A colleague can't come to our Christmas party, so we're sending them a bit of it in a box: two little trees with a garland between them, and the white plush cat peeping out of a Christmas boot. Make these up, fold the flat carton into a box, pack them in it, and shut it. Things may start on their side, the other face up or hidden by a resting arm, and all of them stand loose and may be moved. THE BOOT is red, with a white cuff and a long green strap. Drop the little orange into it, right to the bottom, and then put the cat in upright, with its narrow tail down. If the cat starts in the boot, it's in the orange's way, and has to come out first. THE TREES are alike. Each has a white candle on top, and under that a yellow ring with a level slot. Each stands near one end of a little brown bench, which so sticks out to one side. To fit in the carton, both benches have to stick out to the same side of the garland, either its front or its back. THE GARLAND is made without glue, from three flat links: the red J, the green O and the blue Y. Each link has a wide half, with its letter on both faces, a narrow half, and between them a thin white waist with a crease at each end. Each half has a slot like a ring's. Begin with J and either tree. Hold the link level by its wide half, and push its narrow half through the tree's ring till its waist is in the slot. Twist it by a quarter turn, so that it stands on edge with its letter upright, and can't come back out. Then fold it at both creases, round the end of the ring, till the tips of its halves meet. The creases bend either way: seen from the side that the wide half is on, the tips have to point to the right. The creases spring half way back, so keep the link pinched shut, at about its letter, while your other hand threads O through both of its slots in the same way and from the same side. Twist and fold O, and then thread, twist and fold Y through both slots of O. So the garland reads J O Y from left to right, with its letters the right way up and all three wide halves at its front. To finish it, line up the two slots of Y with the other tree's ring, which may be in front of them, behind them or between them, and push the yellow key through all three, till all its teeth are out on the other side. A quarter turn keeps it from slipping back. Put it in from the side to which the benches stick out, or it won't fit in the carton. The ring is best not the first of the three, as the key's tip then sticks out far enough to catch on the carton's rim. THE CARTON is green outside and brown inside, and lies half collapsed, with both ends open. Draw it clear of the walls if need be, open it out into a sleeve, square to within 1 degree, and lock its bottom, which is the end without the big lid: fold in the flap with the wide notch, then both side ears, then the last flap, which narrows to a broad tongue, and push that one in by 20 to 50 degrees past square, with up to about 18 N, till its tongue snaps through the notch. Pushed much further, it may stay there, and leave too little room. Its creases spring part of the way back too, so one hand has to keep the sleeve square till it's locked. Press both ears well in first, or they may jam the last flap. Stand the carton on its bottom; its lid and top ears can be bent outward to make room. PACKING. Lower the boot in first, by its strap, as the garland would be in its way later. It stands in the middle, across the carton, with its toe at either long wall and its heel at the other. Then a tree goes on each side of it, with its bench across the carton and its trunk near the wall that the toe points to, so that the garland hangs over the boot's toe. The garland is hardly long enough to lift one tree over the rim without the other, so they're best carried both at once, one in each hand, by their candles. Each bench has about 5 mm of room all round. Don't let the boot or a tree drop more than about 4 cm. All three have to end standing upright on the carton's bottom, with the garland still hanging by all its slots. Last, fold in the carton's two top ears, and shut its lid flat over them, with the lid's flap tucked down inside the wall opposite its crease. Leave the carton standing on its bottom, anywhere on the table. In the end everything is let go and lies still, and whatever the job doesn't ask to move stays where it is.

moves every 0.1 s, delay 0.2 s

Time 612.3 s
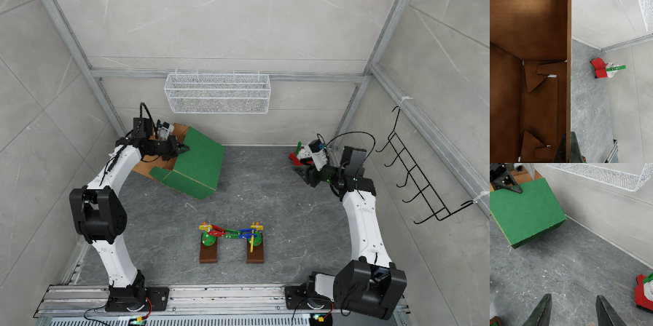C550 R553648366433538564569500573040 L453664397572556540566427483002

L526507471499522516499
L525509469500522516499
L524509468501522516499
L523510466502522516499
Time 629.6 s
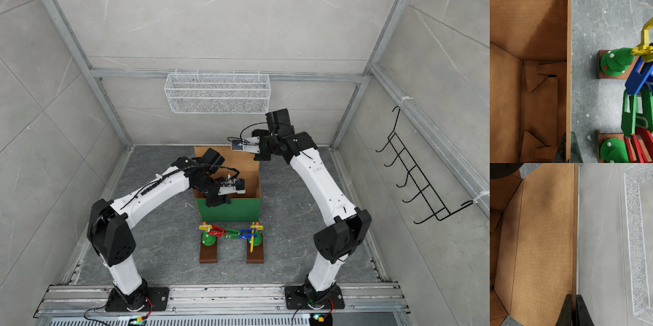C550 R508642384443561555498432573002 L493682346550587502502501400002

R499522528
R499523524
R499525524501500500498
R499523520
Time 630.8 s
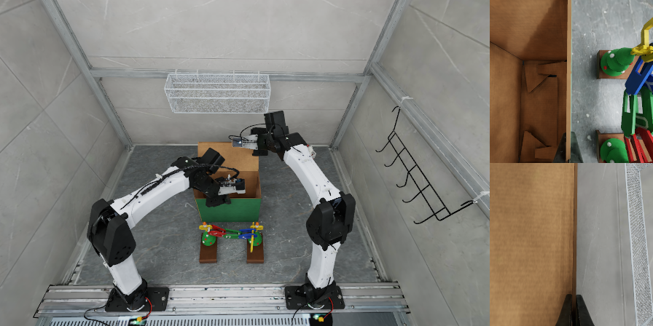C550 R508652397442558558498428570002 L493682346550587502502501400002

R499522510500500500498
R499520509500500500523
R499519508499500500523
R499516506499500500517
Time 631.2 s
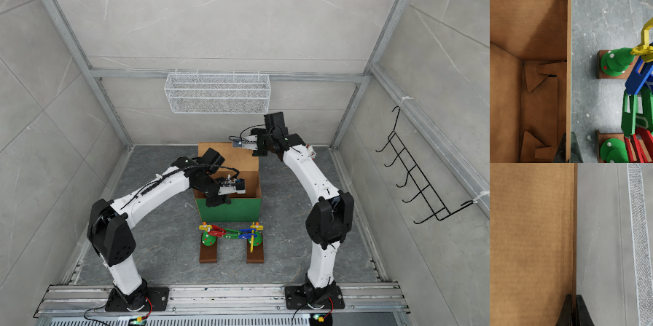C550 R508654399442557558498427569007 L493682346550587502502501400002

R500516504
R500516504
R500517503
R501517503497500500526
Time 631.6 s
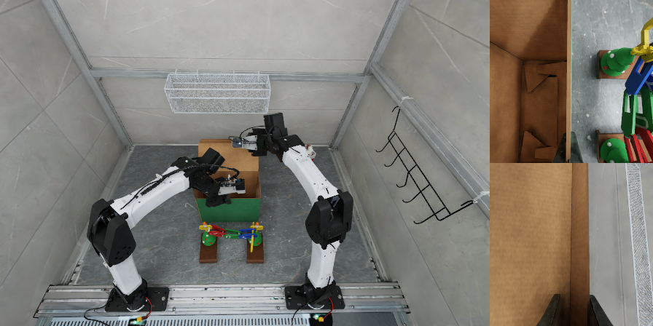C550 R508654400442556559498427568024 L493682346550587502502501400002

R501517503497500500526
R501517502497500500514
R501517502497500500500
R501517502496500500500
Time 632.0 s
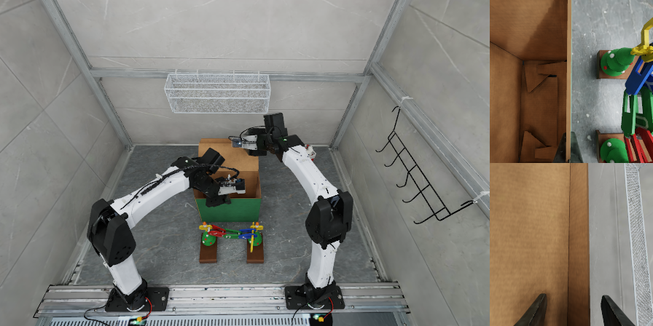C550 R507654400442556559498426568049 L493682346550587502502501400002

R501517502496500499500
R501516502496500500500
R501516502496500499500
R501516502496500500500
R501516502496500500500
R501516502496500500500
R501516502496500499500
R501516502496500499500
R501515501497500500500
R501513501
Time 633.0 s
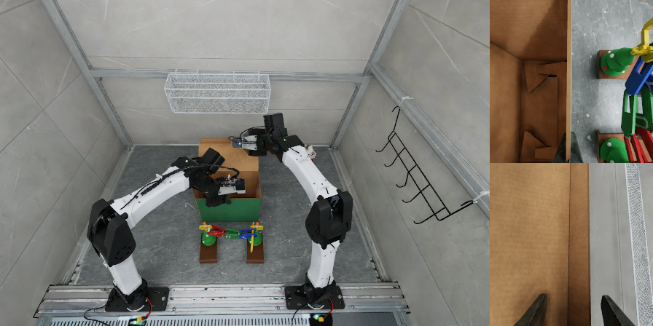C550 R507655400442556559498427568049 L493682346550587502502501400002

R501512500
R501511500
R501511500
R502511500
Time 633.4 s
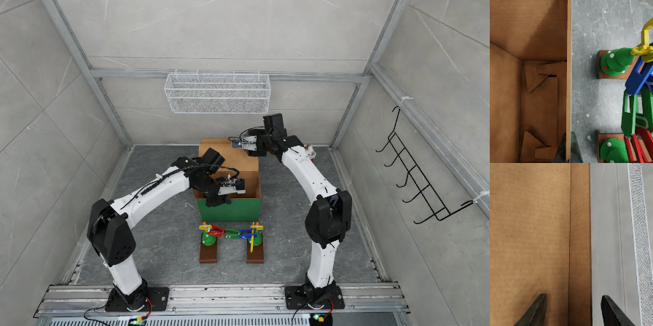C550 R507655400442556559498427568049 L493682346550587502502501400002

R501511500
R501511500
R501511500
R502511500
R501511500
R501510499
R501509499
R501509499
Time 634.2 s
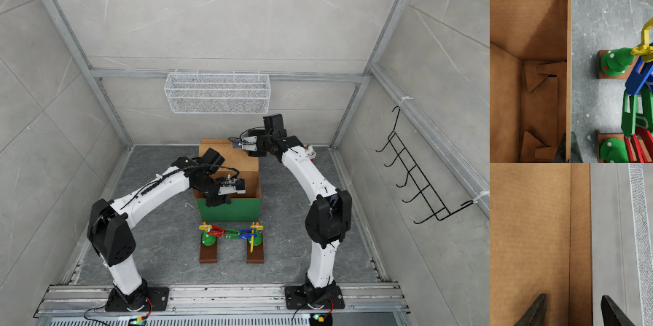C550 R507656401442556559498427568049 L493682346550587502502501400002

R501508499
R501508499
R501507499
R501506499
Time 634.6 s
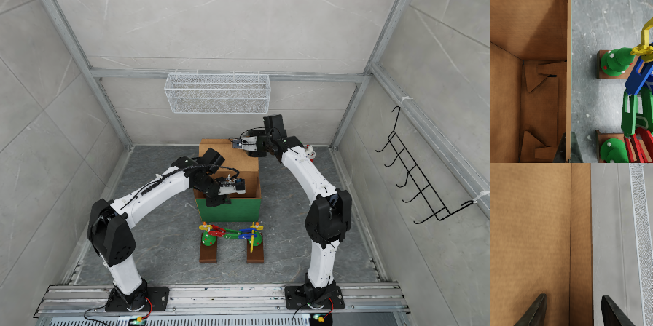C550 R507656400442556559498427568049 L493682346550587502502501400002

R501506499
R511500492
R520493485
R528486479
R533474474
R532468470
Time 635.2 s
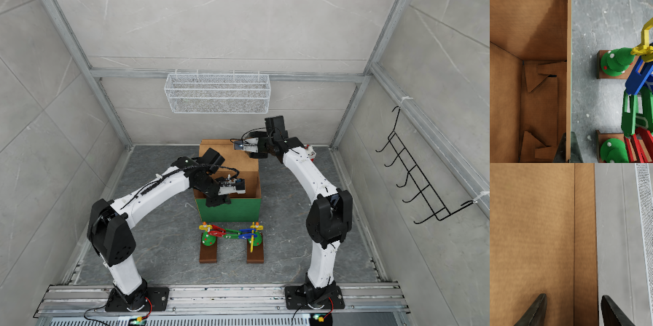C550 R511658399442558558499429571050 L493682346550587501502501400002

R530468467
R528470467501497499500
R527472467500497499500
R518480474500496499500
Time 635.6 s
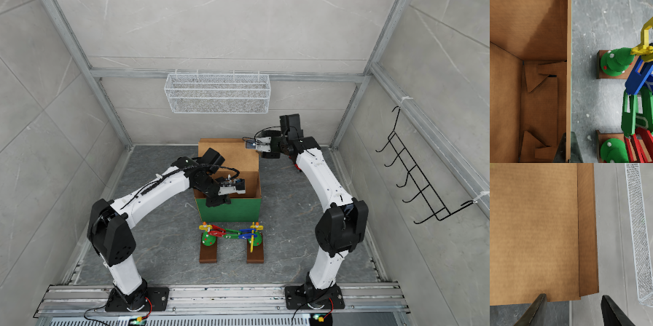C550 R522650393444558559501429570050 L493682346550587501502501400002

R508486481501496499500
R499491480500503503500 L500500500500500500514
R496492477498510507500 L500499500500500500512
R496491473498517510500 L500498500500500500522
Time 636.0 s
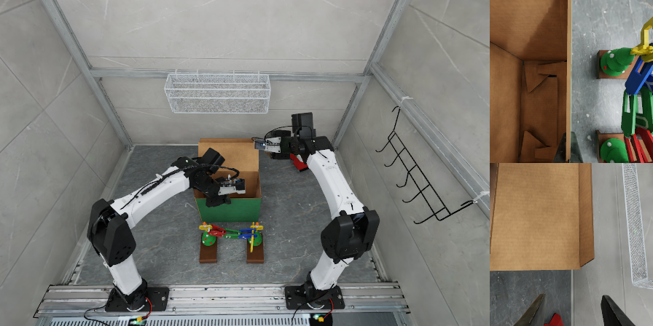C550 R527648389444559558500430572050 L493682346549587502502501400004

R495484477500521511500 L501491498500500498512
R498483481500524512500 L496478497500501497507
R500484485500526513500 L491468496500501496500
R502487486499527513500 L487459496501502496500
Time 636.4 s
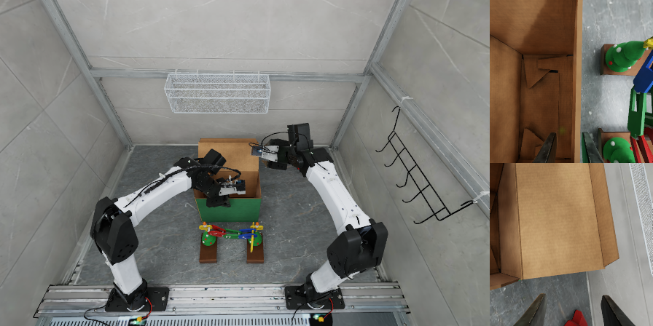C550 R525651379448560561517437576050 L492685347546589501503500400025

R502488485499527513500 L483455496501502495500
R503487485499527513500 L481453493501502495500
R504487485500528513500 L481451490501503495500
R505487485500528513500 L487459488501504495500
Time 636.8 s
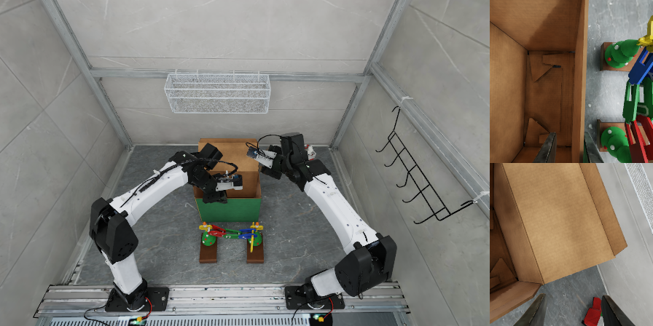C550 R523652373457560568540445573050 L488678348545589502506500400026

R505488484499529513500 L493466487502504494500
R506489484499529514500 L493470488503497493505
R507491483499529514500 L491468490505489491505
R509494481497529513500 L489463491506482490507
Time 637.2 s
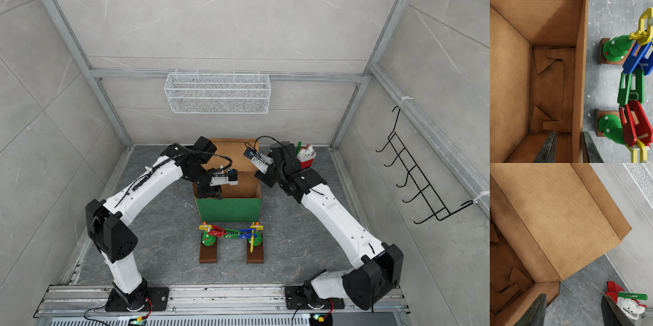C550 R520652367467559574561453564050 L485673348544590502506499400028

R510495480497529512500 L488461495508478489500
R510495480497529512500 L490461500509476489506
R511494479497529512500 L490466501509475490500
R512492479497530513500 L491467502508475490507
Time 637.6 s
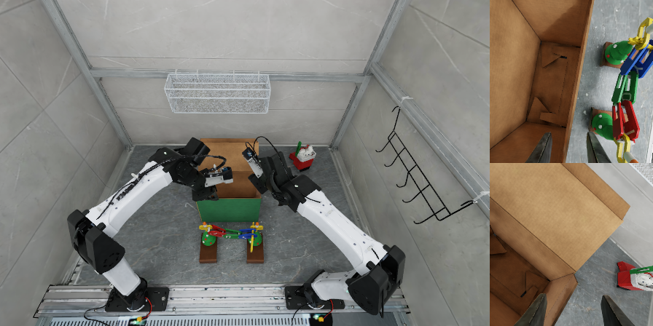C550 R519654361478561576579465551050 L481667346546588514525502403036

R511490479498530513500 L491468502509474490505
R510489481499530513500 L491467501509475490506
R509492481498530512500 L491468500509475490500
R510496481497529511500 L490469501510475490507
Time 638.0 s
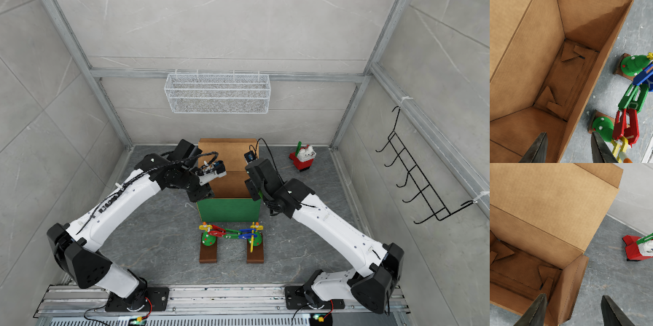C550 R518655354489564576592477532050 L477663347542586529549506413043

R510496480497529511500 L490471501510474490505
R512493486499522508500 L489473501510474490500
R512491492501516504500 L488473502510474490500
R513490498503510501500 L487475503510473490500
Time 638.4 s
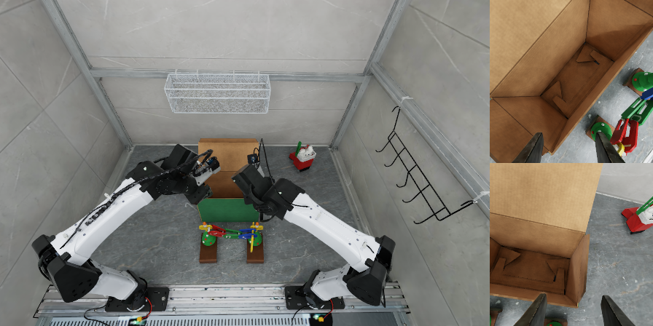C550 R517657348500569572599490510050 L473660347534582545571508430050

R510489500504506500500 L487476502510473490500
R507489500504504499500 L486477502511473490500
R506488501505503499500 L485478501511473490500
R506488501505503498500 L484479502511473490500
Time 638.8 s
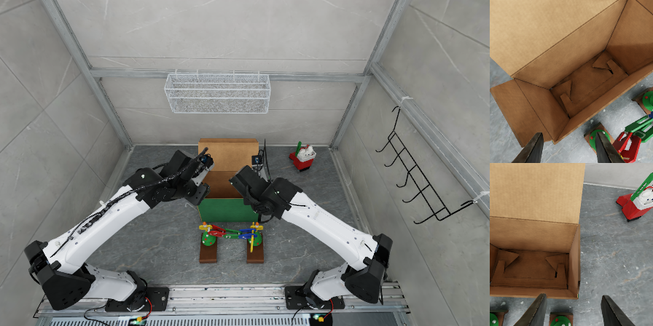C550 R518657347502570571600492505050 L470659347525580555585510448050

R506488501505502498500 L484480502511473489500
R506488501504502498500 L484481502511474490500
R505488501504502498500 L484481501511475490500
R505488501504502498500 L486480500510480491500
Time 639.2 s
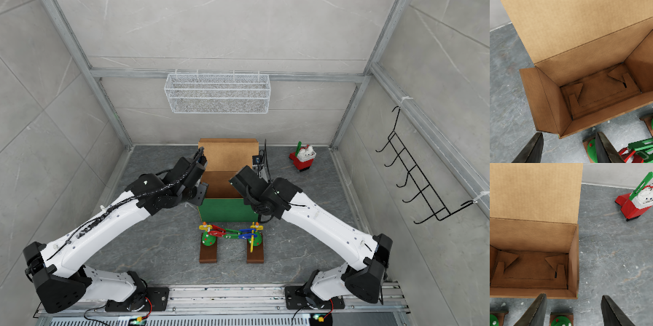C550 R519657347503570572600492504050 L467659348512576564595510471050

R505488501505502498500 L485483499509480491500
R505488501505501499500 L484486498508480492500
R505487501505501499500 L485488497507483493500
R505488501505501499500 L488489497505488495500
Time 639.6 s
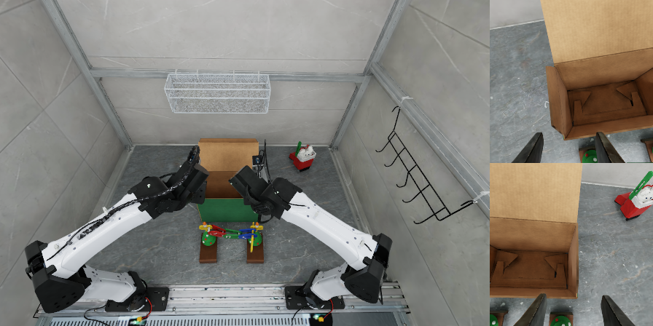C550 R519657347503570571600491504050 L464656349501570571600505494050

R505488501505501499500 L490491497504493497500
R505488501505501499500 L493491497503496498500
R505488501505501499500 L495491496503498498500
R505488501505501499500 L496492496
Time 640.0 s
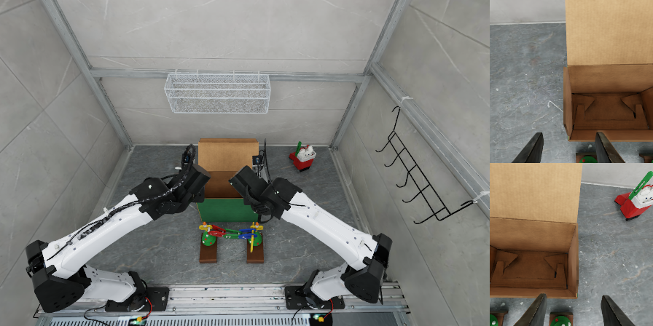C550 R519657347503570571600491504050 L462656349496568573600504502050

R504488501504501499500 L497491496
R503489500504501499500 L497491496
R502491500 L497492496
R502492500 L497492496
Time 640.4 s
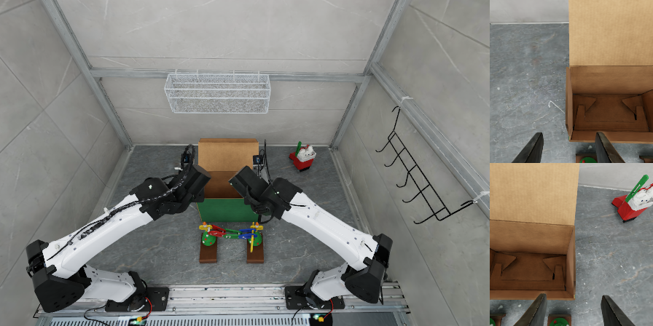C550 R519656348505568573599490502050 L462656349496568573600503503050

R502493500 L497492496
R502493500 L497492496
R502493500 L497492496
R502494500 L497492497
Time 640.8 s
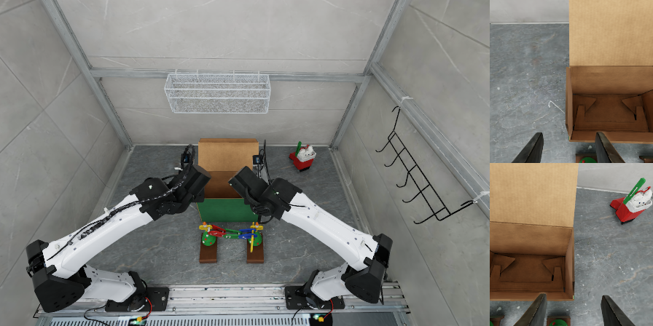C550 R520656348506567574599489502050 L462656349496568573600503503050

R502494500 L497492497
R502494500 L497493498
R501494500 L498495498
R501495500 L498496498
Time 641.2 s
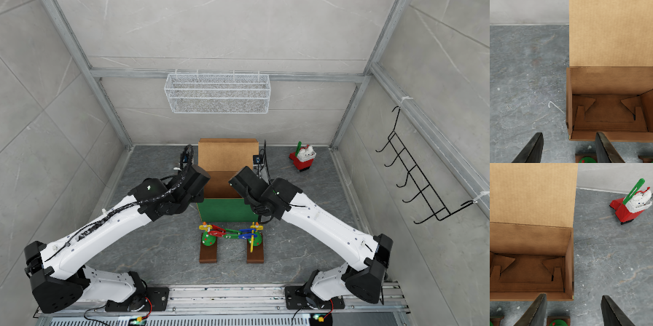C550 R520655348506567574599489502050 L462655348496567574600503503050

R501495500 L498496498
R501496500 L498496498
R501496500 L498496498
R501496500 L498496498
R501496500 L498496499
R501496500 L499498499
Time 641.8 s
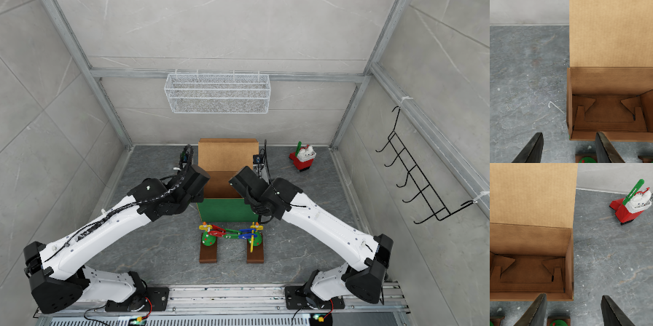C550 R520655348506567574599490502050 L462654348497567574600502503050

R501496500
R501497500
R501498499
hold
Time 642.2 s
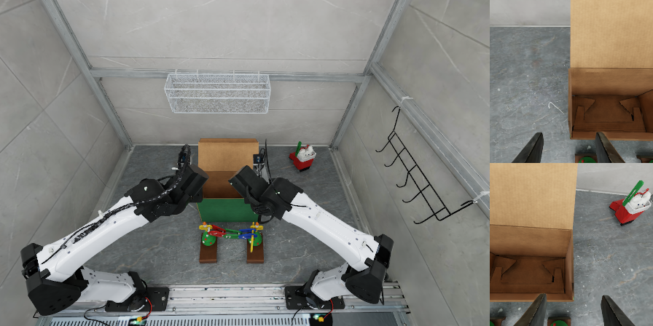C550 R520654348505566575600490502050 L461654348497567574600502503050

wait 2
R501506505 L499507506499500499500
R501512511499499500500 L497513511499500498500
R501517516 L498516516
R500522519 L500513519501501496500
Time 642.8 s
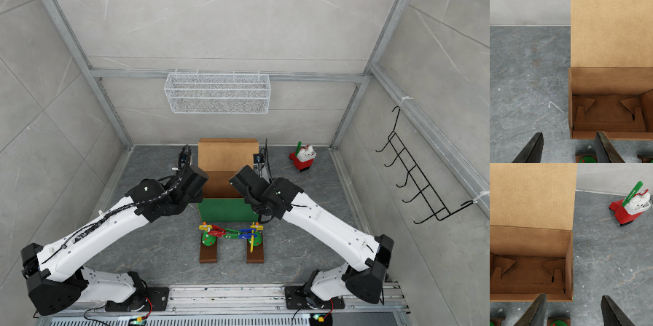C550 R520654348505566575599490502050 L461656348496568574600503503050

R496519513 L505505516502502495500
R493518513499497502491 L507504515502503495491
R492519512498497502491 L507503515502503496491
R494521513498498501495 L506505515501502497495
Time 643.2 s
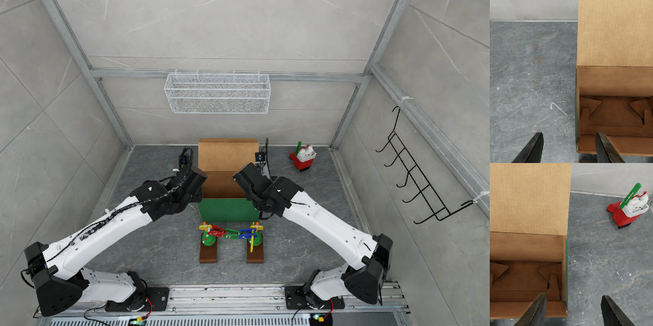C550 R521656353506565576599489501046 L460660352496568573600502504047

R494518510498498501500 L506504512501502497500
R493518509497498501494 L506505512500502497495
R493520509497498501494 L506508512500502498495
R494522510496498501500 L505509513
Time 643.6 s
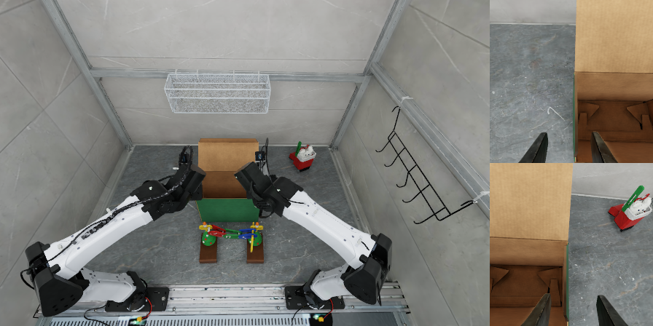C550 R521658355506564576599490501039 L460661354497567574600500503040

R495523510496498500500 L506510513
R494522509496498500500 L506509513
R494520507496498500488 L506506511500502498487
R494519505496498500488 L505504509499502498487
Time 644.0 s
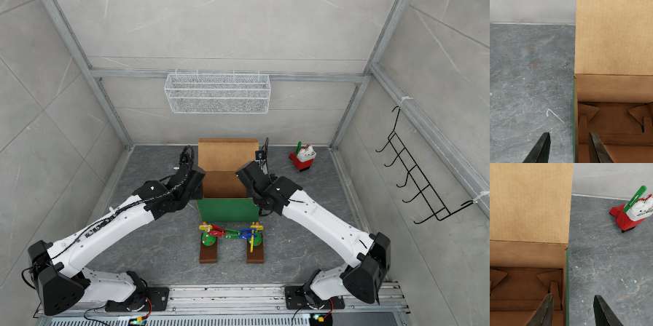C550 R522659357506565576599490501036 L460663356497567574600500504037

R494518504497498500493 L505503508499502498493
R494518503497498500500 L505503507
R495518503496498500500 L505503507
R495516503496499501500 L505502506
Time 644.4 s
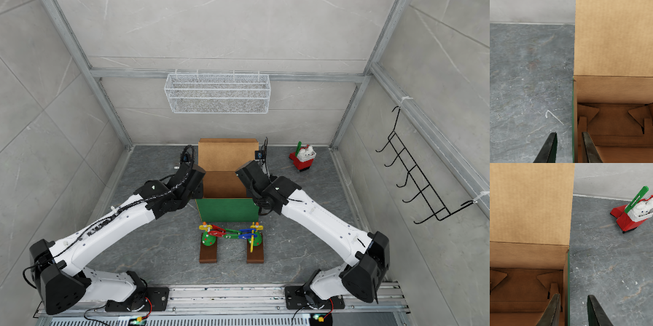C550 R521660358505564576599490502024 L460664357498567574600500503025

R495515503496499501488 L505502506500501499488
R495515503497499501488 L505502507500501499488
R495515503497499501493 L505502507500501499493
R495515503497499501500 L505502507
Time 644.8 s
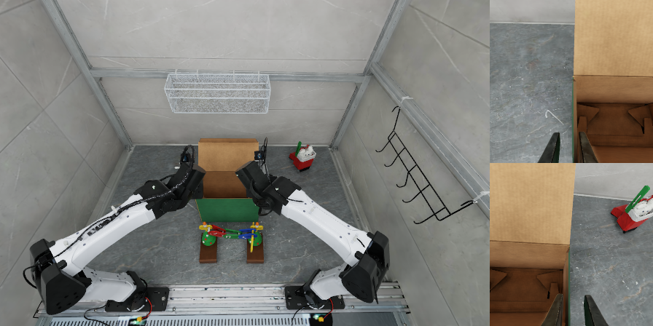C550 R521660358505565576599490502013 L460664357498567574600500503013

R496515503497499500500 L504501506
R496515503496499500500 L504501506
R496514502497499500488 L504500505500501499488
R496512502497499500488 L503500505500501499488
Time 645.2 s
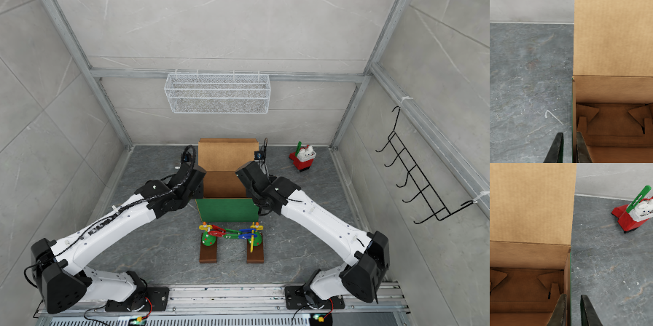C550 R521661358505565576599490502012 L460664357498567574600500503013

R497511501 L503500505
R500511501 L501501503
R500510502 L501501503
R500511501 L501501503
